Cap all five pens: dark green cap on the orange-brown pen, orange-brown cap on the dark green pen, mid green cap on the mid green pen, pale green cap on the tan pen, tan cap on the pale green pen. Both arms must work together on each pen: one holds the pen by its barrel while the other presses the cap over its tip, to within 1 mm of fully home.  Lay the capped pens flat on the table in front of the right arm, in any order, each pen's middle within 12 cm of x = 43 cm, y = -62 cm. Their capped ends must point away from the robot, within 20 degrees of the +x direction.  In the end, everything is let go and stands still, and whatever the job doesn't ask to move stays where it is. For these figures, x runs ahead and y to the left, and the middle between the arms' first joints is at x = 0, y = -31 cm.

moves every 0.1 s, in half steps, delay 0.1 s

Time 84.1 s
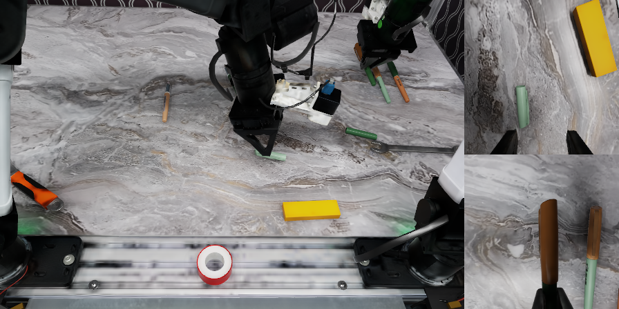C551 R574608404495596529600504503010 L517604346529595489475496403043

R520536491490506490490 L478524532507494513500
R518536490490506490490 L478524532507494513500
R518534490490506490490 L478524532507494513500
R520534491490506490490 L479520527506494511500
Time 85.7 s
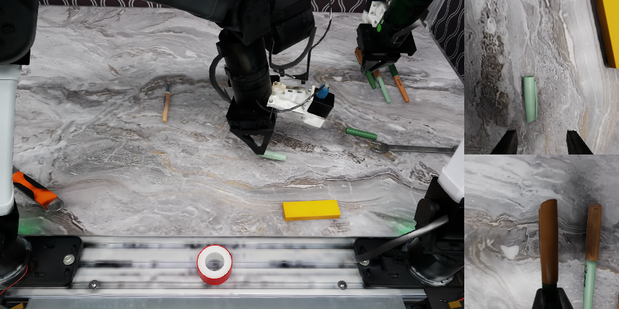C551 R575610404497596528600503502010 L515607349524597493478498402043

R513520493493504493490
R513520493493504493490
R511520494493504493490
R511520494493504493490
R510516493494504494490
R508512494496502496490
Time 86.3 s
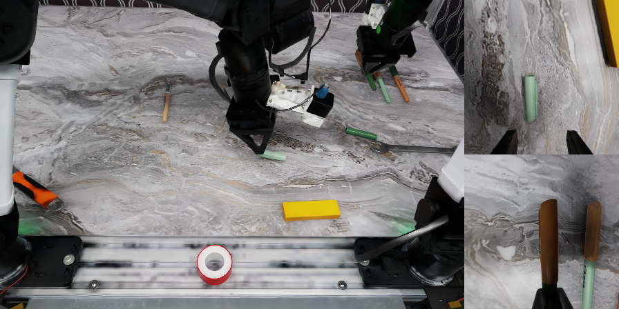C551 R575611404498596526600502501010 L515607349524597493478499403043

R507510496
R507510496
R507516496 L504508501
R508522497 L507514504
R510536501 L513536507
R510550504 L519556512
R511554503 L523562514
R510550501 L521562512
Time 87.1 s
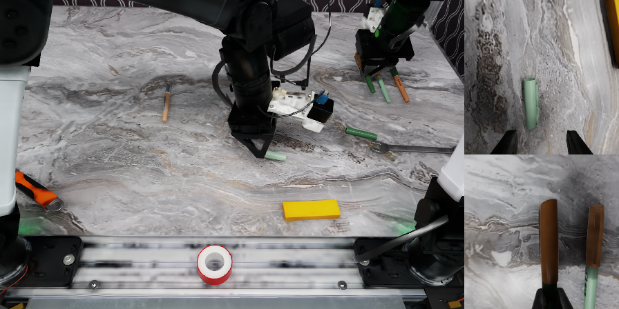C551 R576615404498597526600502501010 L516612350523597492478497403043

R509540503 L517548511
R507532504 L514538508
R507526501499502496517 L511532505501498496494
R507520498499502496517 L509532505500498497494
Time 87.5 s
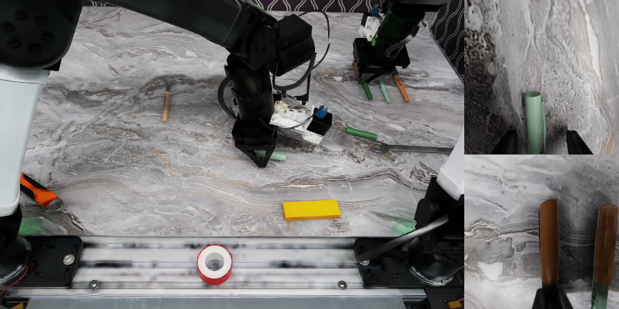C551 R576619405498597526600502501010 L517618351522597492478497403043

R507516496499500496514 L507532504500498497470
R507514493 L506530503500498497474
R507496493 L504528499500500500485
R507478493 L500528494497500503495
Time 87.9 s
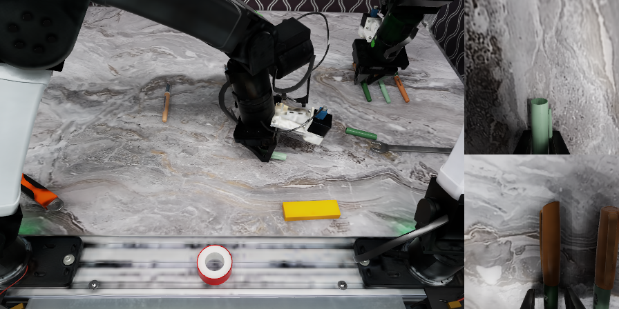C551 R576620405498596526600502501026 L518620352525597494478499402016

R507436493 L500528494497500503493
R507394498 L500530494497500503493
R507376504 L497520492497500503485
R507378498 L494510492
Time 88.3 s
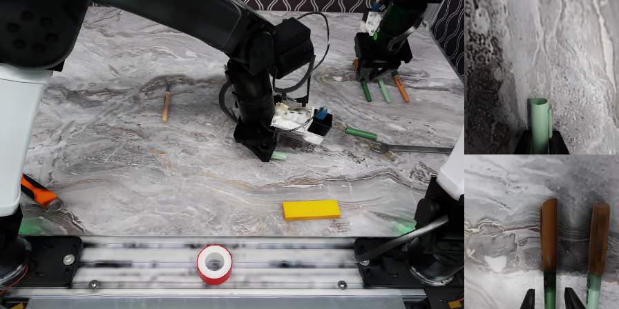C551 R576616405498597523600502501026 L518620352525597494478499402015

R505420486 L486470486
R507458479493500496500 L477430481
R504482479493500496500 L467392477
R503484486 L467356482501498496490
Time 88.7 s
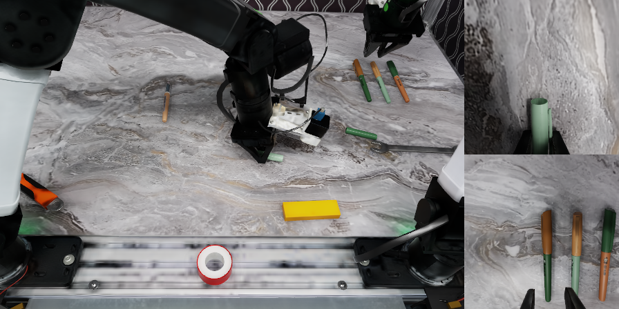C551 R576602406498596526600502500026 L516620351522597492478497403015

R480482489 L455362507507496484490
R454480487 L433388527509494479490
R409480476500500497518 L396438553512492476490
R368480464497500497518 L375476566515492473490
